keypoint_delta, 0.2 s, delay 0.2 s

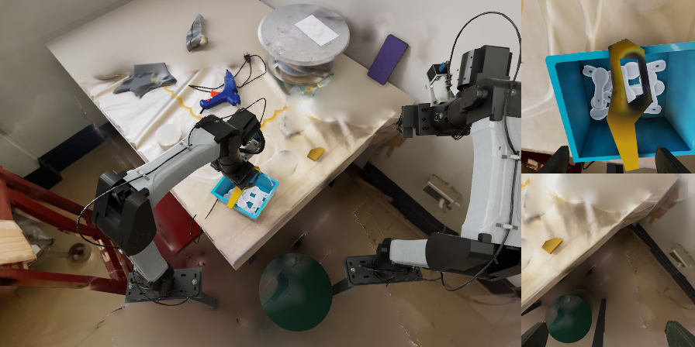R 361 555 416, -2 88 48, 100 0 4, 92. L -83 738 380, 6 99 10, 77 2 -64, 70. Camera 870, -2 88 47, 100 2 0

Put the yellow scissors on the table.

L510504501500498499511502499
